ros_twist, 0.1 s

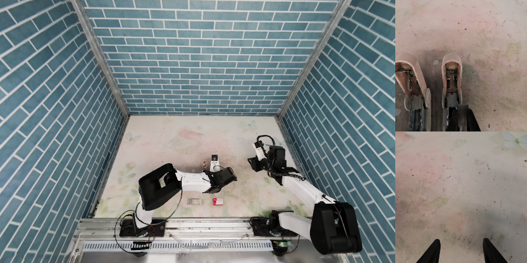R 318 -254 100, 68 25 -68, 34 -94 -1, 49. L 264 -46 49, 70 -12 -70, -6 -99 12, 11. Camera -133 65 884, 63 -1 -77, -1 -100 1

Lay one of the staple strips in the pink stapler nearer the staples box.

right_twist: {linear: {x: 0.000, y: 0.000, z: 0.000}, angular: {x: 0.00, y: 0.00, z: 0.00}}
right_gripper: {position: 0.048}
left_twist: {linear: {x: 0.000, y: 0.001, z: -0.005}, angular: {x: 0.02, y: 0.01, z: -0.02}}
left_gripper: {position: 0.008}
